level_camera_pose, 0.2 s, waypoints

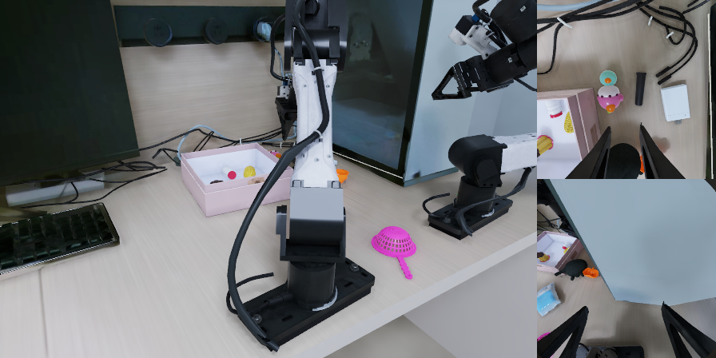R 370 147 771, -47 55 69, 82 -3 58, 92. L 59 286 915, -15 96 22, 94 7 34, 34. Camera 377, 0 41 91, 100 0 0
R592537443453555569582497558092 L515571479485596522594507534034

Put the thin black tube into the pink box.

L516574481482596523592508538034
